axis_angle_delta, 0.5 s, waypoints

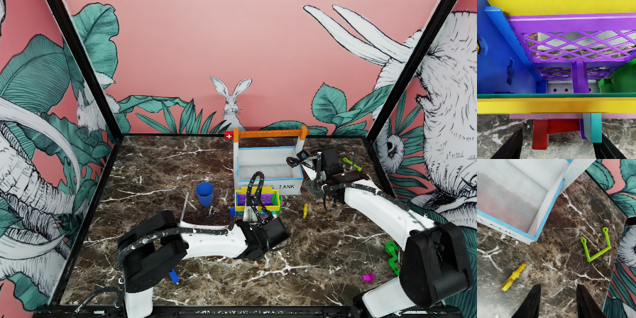R 384 -228 160, 62 -12 -78, 40 -80 44, 35. L 262 2 78, 70 3 -72, 2 -100 -2, 67. Camera -136 48 887, 64 -1 -76, 0 -100 1

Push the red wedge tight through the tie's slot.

right position: 0.0 0.0 0.0; rotation: 0.92 0.01 0.38 0.1; gripper: 3.6
left position: 0.1 -0.2 0.1; rotation: -0.85 -0.53 0.07 0.9; gripper: 6.8
